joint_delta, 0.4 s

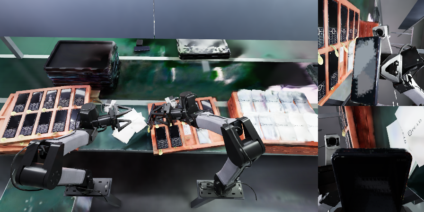R joints 26 97 52 11 -53 66, 308 -1 158, 9 94 -33, -11 -32 -94, 55. L joints -7 78 26 35 61 -78, 292 129 180, 35 -92 -16, 10 -13 99, 92. Camera -149 -22 903, 57 1 -82, 2 -100 0

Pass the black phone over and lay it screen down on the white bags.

R525551474821492666483 L447584489774467363500
